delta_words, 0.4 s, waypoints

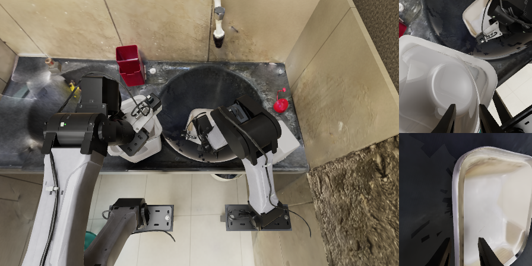R 45 825 337, -4 89 46, 19 -44 88, 33. L -156 510 220, 15 91 38, 74 16 -65, 29. Camera 701, 2 92 40, 100 -2 0

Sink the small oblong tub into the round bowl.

R right 8 up 60 near 9 tipleft 1 open 16 L right 22 up 41 away 27 tipnear 9 ccw 6 tipright 8 open 7
